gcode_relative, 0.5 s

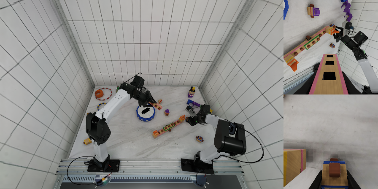R 330 -332 30, 44 24 -87, 47 -88 -1, 31. L 320 -18 272, -1 -77 -64, 17 -63 75, 31. Camera -129 61 893, 65 0 -76, 0 -100 0

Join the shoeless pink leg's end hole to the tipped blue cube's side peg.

T1 G91 G1 X1.1 Y0.1 Z24.7 A0.5 B0.3 C-0.1 S0.0
T2 G91 G1 X-4.1 Y15.2 Z5.7 A-3.7 B-4.5 C-5.0 S0.0
